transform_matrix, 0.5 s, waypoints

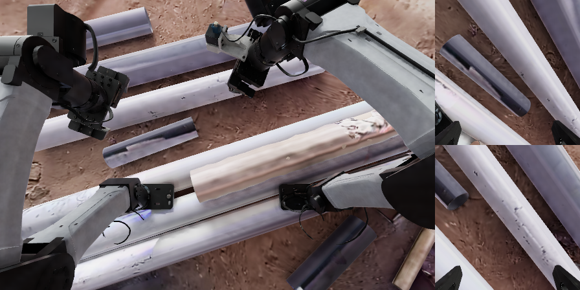R 309 -32 227, 16 33 -93, 93 -37 2, 95. L 208 264 244, 12 6 -99, 92 -38 9, 95. Camera 44 19 707, 17 1 -99, 0 -100 -1
right matrix: 0.339 0.927 0.157 0.309 0.866 -0.373 0.333 -0.032 0.368 0.023 -0.930 0.227; gripper: 0.095
left matrix: 0.372 0.920 0.120 0.208 0.923 -0.381 0.056 0.264 0.097 0.090 -0.991 0.244; gripper: 0.095

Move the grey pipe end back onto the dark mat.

right matrix: -0.223 0.971 -0.089 0.328 0.903 0.240 0.356 0.103 0.367 -0.001 -0.930 0.152
left matrix: -0.246 0.969 -0.007 0.178 0.967 0.244 -0.071 0.249 -0.067 -0.024 -0.997 0.165
